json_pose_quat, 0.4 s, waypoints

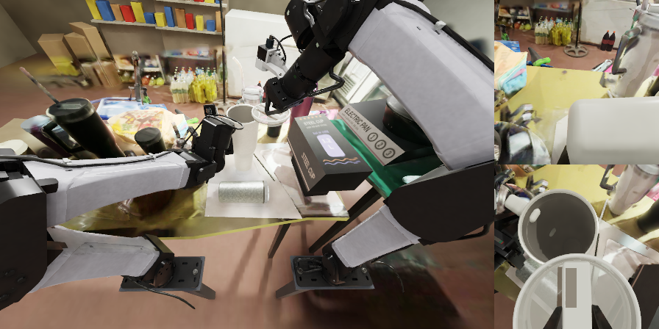R 316 -62 331, 43 34 -84, 62 -79 -1, 24. L 363 102 199, 93 10 -35, 12 -99 4, 15. Camera -80 9 567, 65 -1 -76, -1 -100 1
{"right": {"position": [0.316, -0.062, 0.331], "rotation": [0.098, -0.906, -0.312, -0.268], "gripper": 0.024}, "left": {"position": [0.363, 0.102, 0.199], "rotation": [0.017, -0.818, -0.059, -0.572], "gripper": 0.015}}

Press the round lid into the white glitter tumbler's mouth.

{"right": {"position": [0.330, -0.026, 0.335], "rotation": [0.089, -0.913, -0.301, -0.260], "gripper": 0.000}, "left": {"position": [0.354, 0.111, 0.160], "rotation": [0.054, -0.836, -0.045, -0.544], "gripper": 0.000}}
